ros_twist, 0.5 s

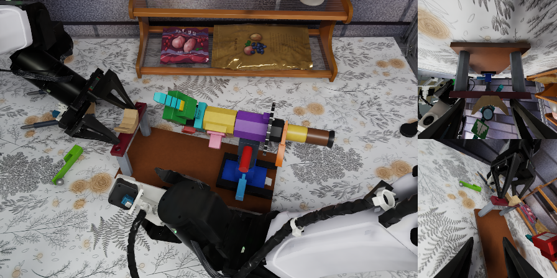R 240 85 86, 72 56 -41, 69 -47 56, 50. L 362 155 108, -22 -75 -62, 96 -27 -2, 77. Camera -30 4 590, 59 -2 -81, -2 -100 1

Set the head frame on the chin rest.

right_twist: {linear: {x: 0.000, y: 0.000, z: 0.000}, angular: {x: 0.00, y: 0.00, z: 0.00}}
right_gripper: {position: 0.049}
left_twist: {linear: {x: 0.001, y: 0.003, z: 0.000}, angular: {x: 0.01, y: -0.01, z: 0.01}}
left_gripper: {position: 0.078}
